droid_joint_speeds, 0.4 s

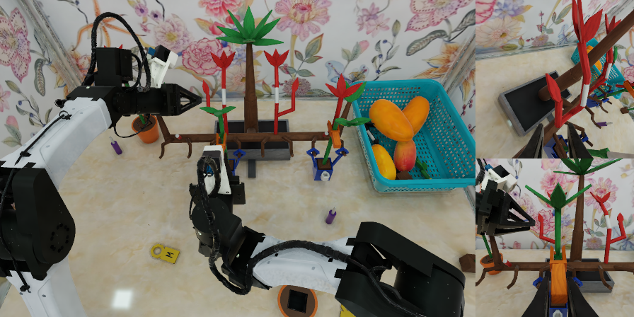R joints 63 119 69 52 62 -3, 362 76 210, 100 2 2, 2 -100 1, 13. L joints -3 117 101 -26 48 -5, 523 150 225, 47 -77 -44, -53 -64 55, 26. Camera -2 -1 710, 59 7 -80, 4 -100 -5

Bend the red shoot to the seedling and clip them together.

[0.00, 0.00, 0.00, 0.00, 0.00, 0.00, 1.00, -0.08, 0.11, 0.06, 0.07, -0.10, -0.05, 0.71]
